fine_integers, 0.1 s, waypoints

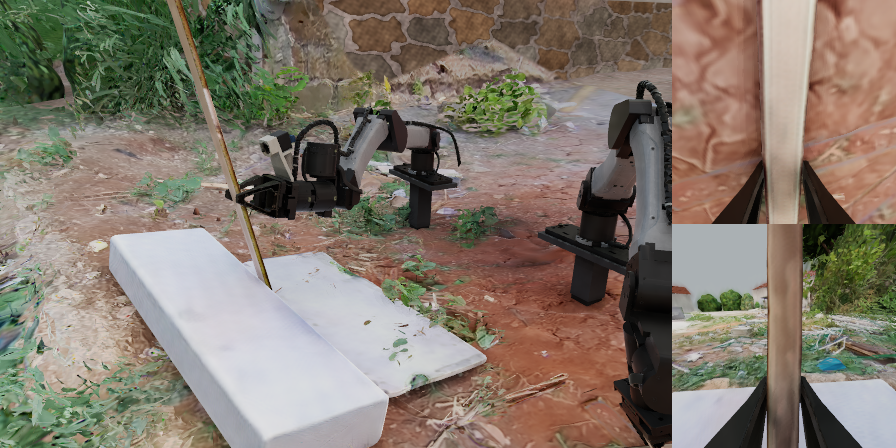R 637 98 267, 97 19 17, 20 -98 -2, 33. L 244 643 12, -22 12 -97, 40 91 2, 38. Camera 905 1028 550, -41 -85 -33, -90 44 0
63686,9787,26725,-19111,-1642,-22708,3316,24400,64320,1197,-5936,-28358,-1082,3831

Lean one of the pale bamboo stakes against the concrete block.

63617,9878,27844,-19146,-1541,-22756,4480,24374,64323,3273,-5867,-28347,-1088,0
